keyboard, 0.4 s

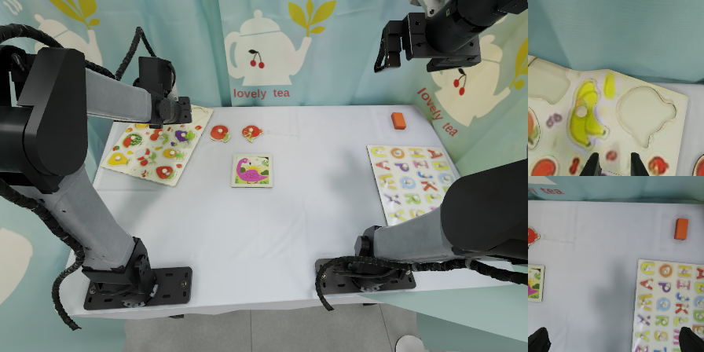R 252 266 400, -4 88 46, 100 1 7, 93. L -225 514 537, -5 70 71, 100 -1 9, 23. Camera 580, 2 84 54, 100 -3 0

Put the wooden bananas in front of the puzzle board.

L> a13 f5 w4 k1 q3
